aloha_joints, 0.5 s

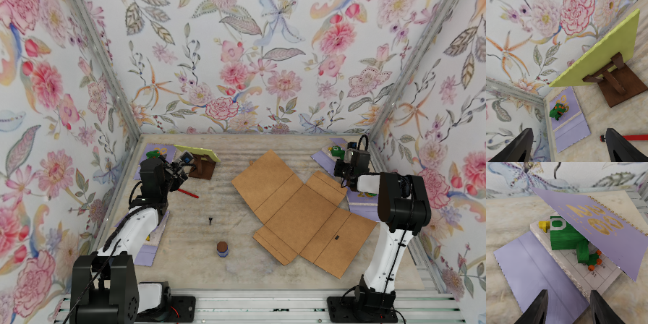R joints -7 121 67 20 -1 -1, 545 -371 48, 82 -9 -56, -11 -99 0, 40. L joints 2 74 42 10 2 48, 410 305 207, 93 -2 -37, -28 -67 -68, 70. Camera -136 65 878, 64 -1 -77, 0 -100 1
[0.027, 1.286, 0.733, 0.172, 0.038, 0.838, 0.76, -0.128, 2.111, 1.171, 0.348, -0.016, -0.012, 0.43]

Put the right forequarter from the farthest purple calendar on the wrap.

[-0.009, 1.469, 1.178, -0.406, 0.131, 1.198, 0.65, -0.134, 2.119, 1.188, 0.345, -0.027, -0.022, 0.43]
